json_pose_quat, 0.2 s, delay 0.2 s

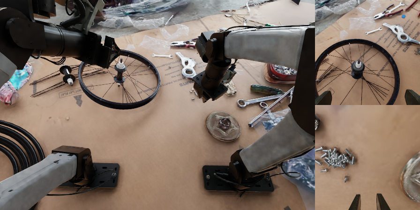R 263 -153 52, 3 0 -100, -81 -59 -3, 21. L 275 160 264, 69 -32 -65, -42 -91 -1, 91. Camera -83 5 549, 53 2 -85, 2 -100 -1
{"right": {"position": [0.263, -0.153, 0.052], "rotation": [0.008, -0.891, 0.454, -0.014], "gripper": 0.021}, "left": {"position": [0.275, 0.160, 0.264], "rotation": [0.088, 0.885, -0.198, 0.411], "gripper": 0.091}}

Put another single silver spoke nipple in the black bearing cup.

{"right": {"position": [0.287, -0.131, 0.039], "rotation": [0.015, -0.784, 0.621, -0.009], "gripper": 0.022}, "left": {"rotation": [0.089, 0.885, -0.198, 0.411], "gripper": 0.092}}
